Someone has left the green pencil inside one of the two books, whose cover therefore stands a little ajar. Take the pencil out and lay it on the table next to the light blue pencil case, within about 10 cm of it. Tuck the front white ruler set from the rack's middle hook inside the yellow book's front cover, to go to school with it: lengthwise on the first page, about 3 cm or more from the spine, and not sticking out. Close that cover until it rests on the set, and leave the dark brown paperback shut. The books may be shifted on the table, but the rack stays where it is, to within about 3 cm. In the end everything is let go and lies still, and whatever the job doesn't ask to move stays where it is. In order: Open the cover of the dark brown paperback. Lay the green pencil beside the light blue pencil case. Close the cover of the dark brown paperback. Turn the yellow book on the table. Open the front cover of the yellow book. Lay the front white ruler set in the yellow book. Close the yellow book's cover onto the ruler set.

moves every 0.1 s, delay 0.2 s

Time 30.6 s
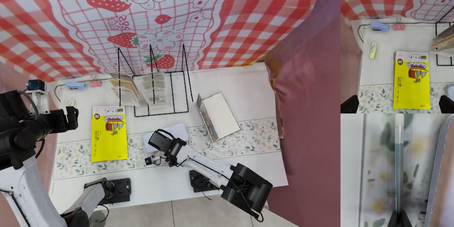C577 R499723255493600496469502595006 L412650286494587548599501511095

R503506501502499498517
R503506500502499498511
R502505500
R501502500
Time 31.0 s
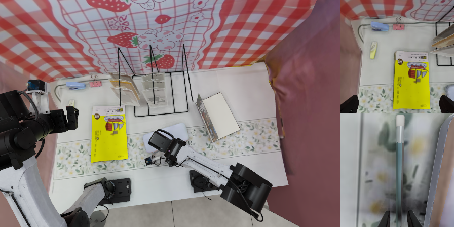C577 R499724255493600497469501595022 L412650286494587548599501511095

hold
R502493500499500499500
R503487498
R502474499
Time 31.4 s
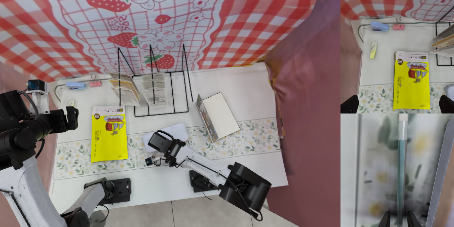C577 R500725255495600498468500595022 L412650286494587548599501511095

R500462500
R497461501
R500468500500500501500
R505482497
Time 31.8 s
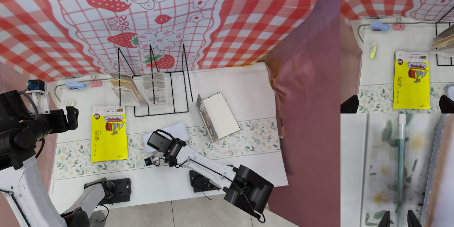C577 R498717256493600498468500595022 L412650286494587548599501511095

R506490497
R503492498
R501492499
R499492500
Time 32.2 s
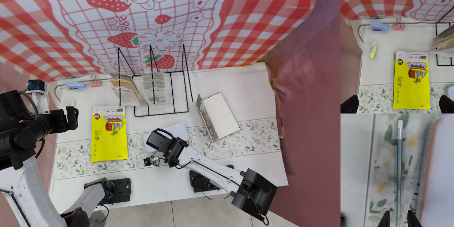C577 R500714255495600497468501595022 L412650286494587548599501511095

R499492501
R498493501
R499495500
R500498500
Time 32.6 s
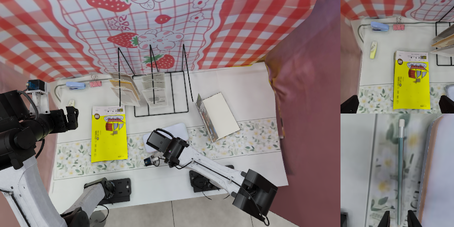C577 R500713255495600498468501595022 L412650286494587548599501511095

hold
hold
hold
hold
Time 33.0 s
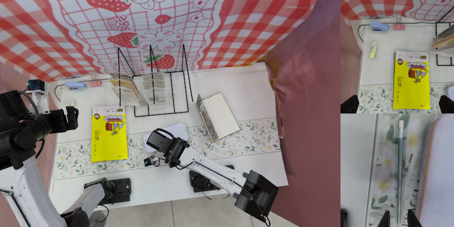C577 R500712255495600498468501595022 L412650286494587548599501511095

R504497501499504500500
R509493501498509500500
R522483505497519501500
R532475508496527502500
R543467511496536502500
R548464510495539502500
R550463508494541502491
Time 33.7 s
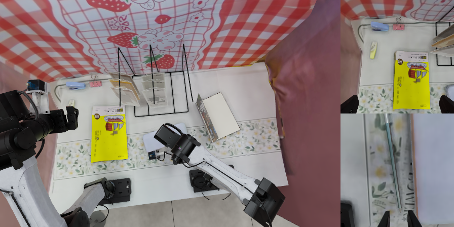C577 R508705260490600500491500600022 L412650286494587548599501511095

R550464506494542502491
R548465505494542503490
R546466505494542503495
R543468507494541503495
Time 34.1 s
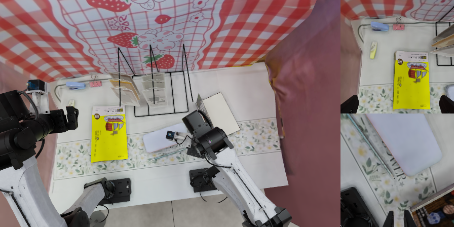C577 R524692266487599505537500593011 L412650286494587548599501511095

R539470510495540503500
R530479515494536502495
R522488520494532501500
R509499529493527499500
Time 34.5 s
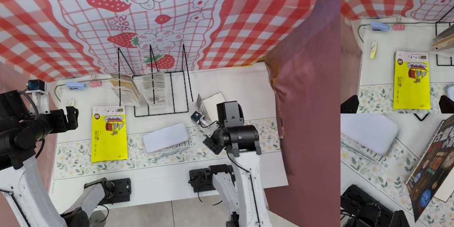C577 R539680271488599511574501567000 L412650286494587548599501511095

R501506538492525496500
R493511543492519494500
R486512546495514492500
R486510537497509493500
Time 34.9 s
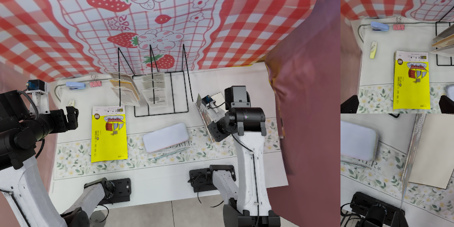C577 R540680281491600502587506549000 L412650286494587548599501511095

R490508528499507495500
R497505517500506496500
R500503510501504497500
R500503507501503498500
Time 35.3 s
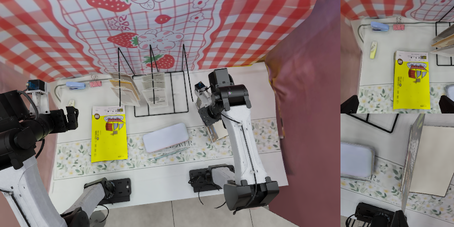C577 R535682290495600499589505545000 L412650286494587548599501511095

R500504505
R500504505
R500504505
R500503504
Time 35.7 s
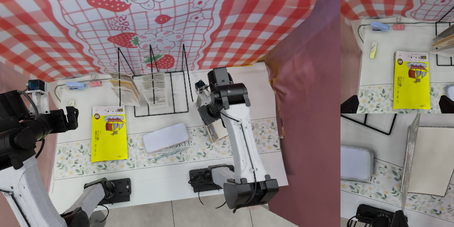C577 R535682290496600500590504543000 L412650286494587548599501511095

R501503503
R501502502
R501502500
R500501500
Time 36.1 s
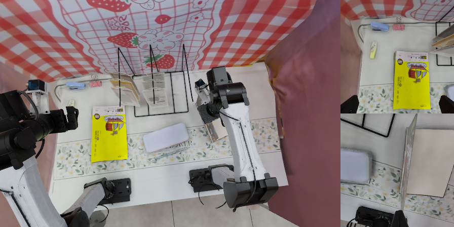C577 R535683291497600500591503542000 L412650286494587548599501511095

hold
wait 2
R499507499
R498513500500500499500
R497524499
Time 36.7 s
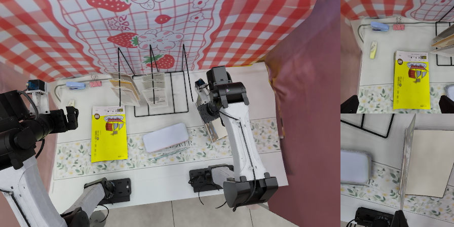C577 R535683292497600501591502542000 L412650286494587548599501511095

R497532499499500499500
R498528499
R499520501501500499500
R505511506502498499500
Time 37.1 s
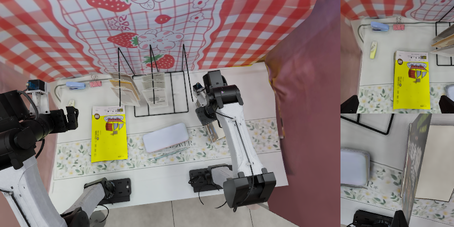C577 R534692290498600496591503542000 L412650286494587548599501511095

R511506509503497499500
R526510513503498499500
R540514517502498498500
R548525519501499498500
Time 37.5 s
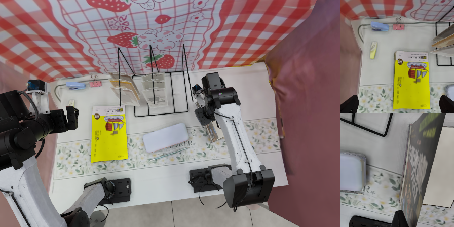C577 R536695292499600499590501543000 L412650286494587548599501511095

R547532520502499498500
R539542517502498499500
R532547516502498499500
R521544513502498500500
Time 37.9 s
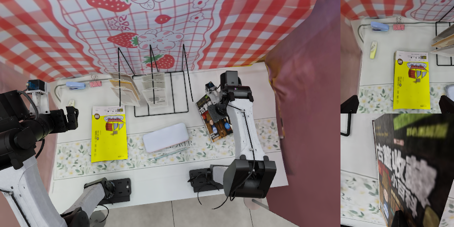C577 R551704296500600498592501539000 L412650286494587548599501511095

R513540510502499500500
R507531507503499500500
R504524505503499500500
R502519503
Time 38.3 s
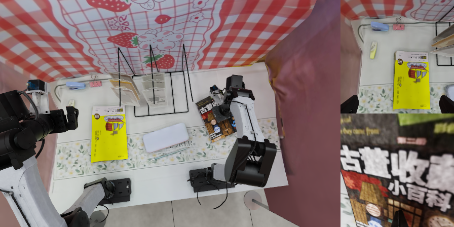C577 R555718298500600497592501539000 L412650286494587548599501511095

R501516501
R501511500
R501508499
R501500496499499501500
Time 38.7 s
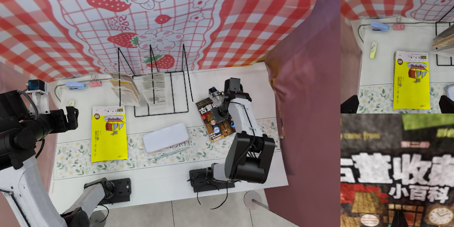C577 R555722298500600499592500539000 L412650286494587548599501511095

R501493495498499501500
R501488496
R502483499500499501500
R502484500
R502487500
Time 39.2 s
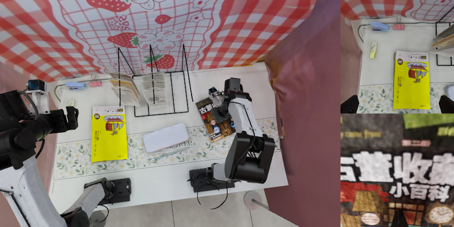C577 R555721298500600498592501539000 L412650286494587548599501511095

R502490499
R502491499
R502491500
R502491500
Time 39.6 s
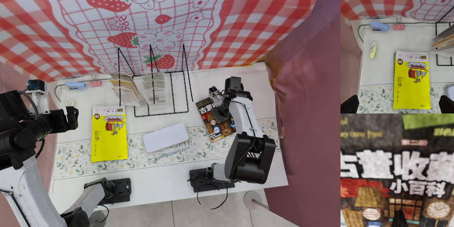C577 R555720298500600497592501540000 L412650286494587548599501511095

R502492501
R501495500
R500498500
hold
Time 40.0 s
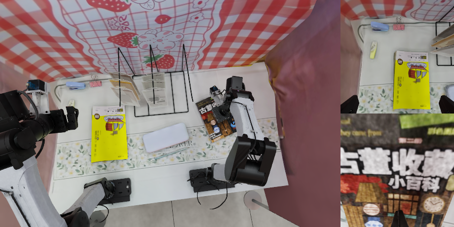C577 R556717298500600499592500540000 L412650286494587548599501511095

hold
hold
hold
R492498496500502502500 L499506504499496499500
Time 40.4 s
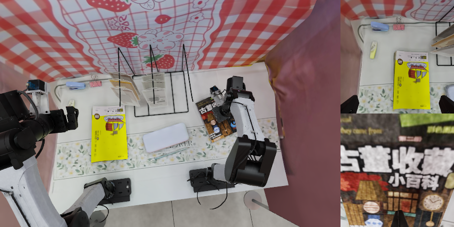C577 R556717298500600498592501540000 L412650286494587548599501511095

R484496491500503504500 L498512508498493498500
R467490479501504507500 L497529516494488496500
R452488467500505510500 L498543524491485494500
R439489455499505512500 L498549528490484494484
R435490451498506513500 L498547528491484495484
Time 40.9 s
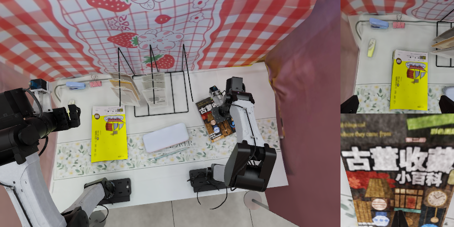C577 R550714295496600502592503539000 L413657289495590543598497517095

R434494449497507514500 L498541526493484496473
R435496450496508514500 L498538524494484496481
R434498454495508513500 L499539524494484496472
R434499458494508512500 L499542523494484497482
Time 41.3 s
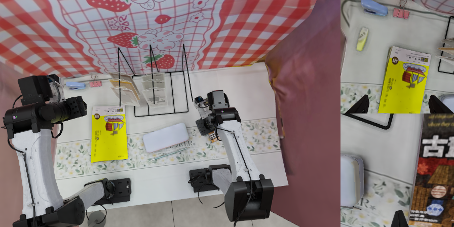C577 R529709281484599505591513540000 L413672297496595531595494530061

R432501464492508511500 L500544522493484497473
R431503468491508509500 L500544521493484497481
R429504474492507508500 L500544521493484497474
R426504477493507507500 L501544521493484497483
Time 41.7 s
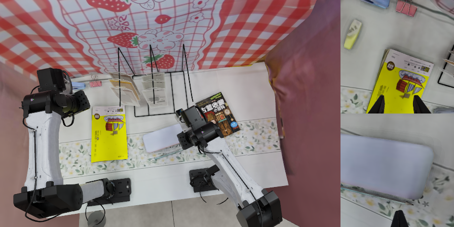C577 R508707268474596499588524541000 L414685303497597522590493544025

R423502481495507508500 L502549522493482497483
R419500482497507510500 L502554523492480497492
R419503481497507510500 L502554522492482497500
R418506480497507510500 L502552520492483497500
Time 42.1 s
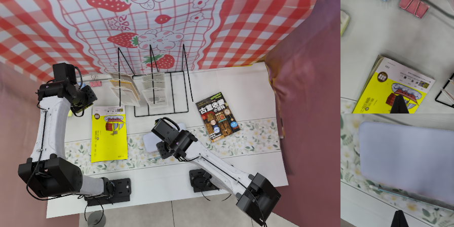C577 R487709258470595492586530541000 L416700310499599514582493557000

R418510480497507510500 L501537517495488499500
R419513479498506510500 L501522515498492500500
R426514481498505509500 L500508511500495501500
R433514483499504509500 L500501507500497501500
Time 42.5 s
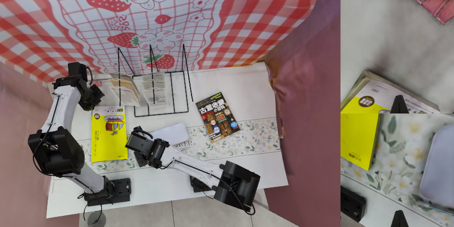C577 R464712250465593488585537538000 L416716314501600504574496568000

R449511489500504507500 L500501503
R462508492501503506500 L500502501
R476505496502502505500 L500503500
R484504499502502504500 L500503500
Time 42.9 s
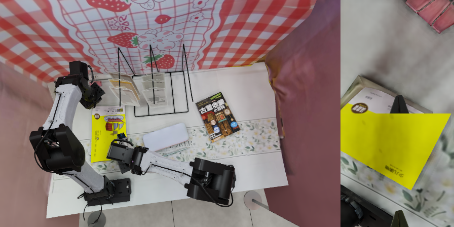C577 R449716244461591486583541537000 L416716316501600506572495569000

R489504500502502503500 L500502499
R491505500502502502500 L499501498
R492505500 L499500498
R492505500 L499500498
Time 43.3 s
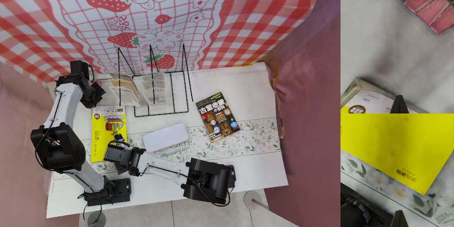C577 R447715244459590486583543536000 L417716317501600506572495569000

R494505500 L499500498
R496504501 L500500498
R498502501
hold
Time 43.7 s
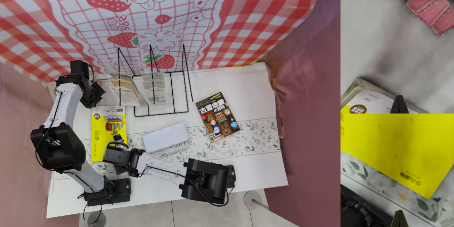C577 R445716244458590487583544536000 L416716316500600505572497570000

hold
R501502500
R502502500
R502502499
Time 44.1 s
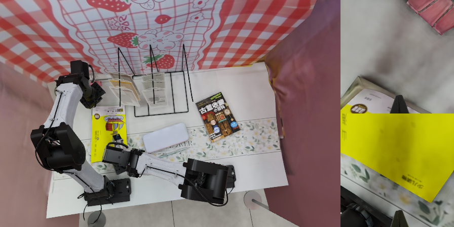C577 R445716244457590488582544536000 L416716316500600505572497570000

R501501499
R502501500
R496508499 L500509499
R490515498 L500517498
R486519500 L501521495
R484516502 L501524492
